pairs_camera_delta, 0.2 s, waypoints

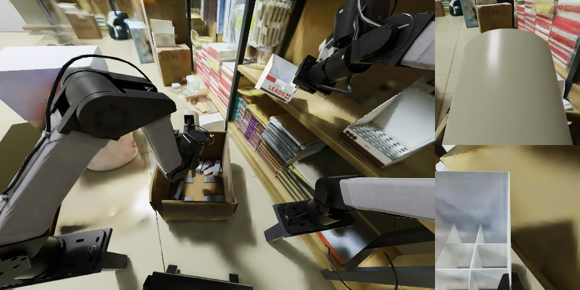R 261 -192 455, -1 -15 99, 91 40 7, 2. L -118 -58 603, -17 -62 77, 98 -5 18, 85. Camera 277, 8 -66 -75

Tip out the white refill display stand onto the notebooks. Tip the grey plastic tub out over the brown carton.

R: position x=+45 y=-34 z=+8 rotation rx=+10.4 ry=+7.5 rz=-1.9 grip=-2 | L: position x=-3 y=+2 z=+2 rotation rx=+2.0 ry=-0.2 rz=-0.5 grip=-41
